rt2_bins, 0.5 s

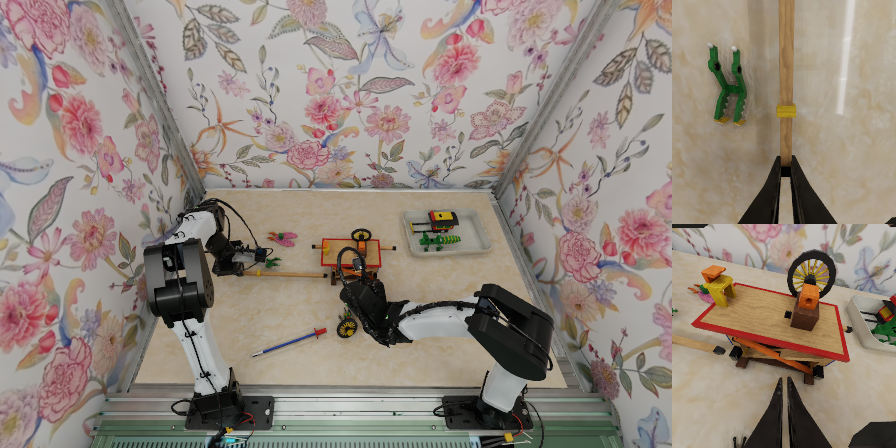R 313 -14 83, 87 10 -48, 18 -98 13, 3. L 361 341 51, -2 -22 -98, -100 4 1, 10. Camera -137 60 876, 64 -1 -77, 0 -100 1

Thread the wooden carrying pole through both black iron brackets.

0 133 128 108 145 125 109 251 128 128 128 128 128 128 255
